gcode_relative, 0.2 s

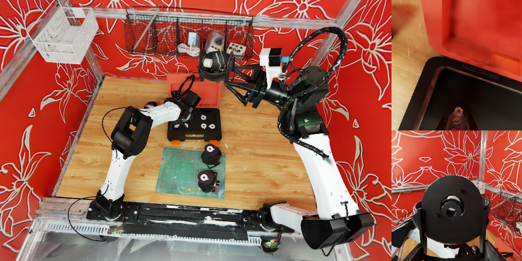R 273 -94 504, 31 95 9, 95 -31 -1, 59. L 471 92 45, 54 20 -82, 38 -92 3, 17. Camera -153 -9 897, 54 1 -84, 6 -100 2

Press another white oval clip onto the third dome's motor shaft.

T1 G91 G1 X0.0 Y0.0 Z0.0 A0.0 B0.0 C0.0 S47.2
T2 G91 G1 X-18.4 Y-7.6 Z47.6 A-10.5 B-0.4 C-3.1 S11.3
